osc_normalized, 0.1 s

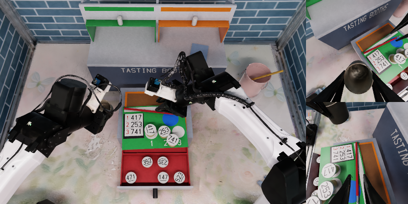R 333 -17 192, 8 69 -72, 99 -12 0, 28. L 300 155 230, 56 -31 -77, -53 -85 -4, 55. Camera 2 -4 867, 45 1 -89, 1 -100 -1

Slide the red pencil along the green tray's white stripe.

[0.005, 0.030, -0.042, 0.007, -0.010, 0.011, 0.41, 0.000, 0.000, 0.000, 0.000, 0.000, 0.000, -0.05]
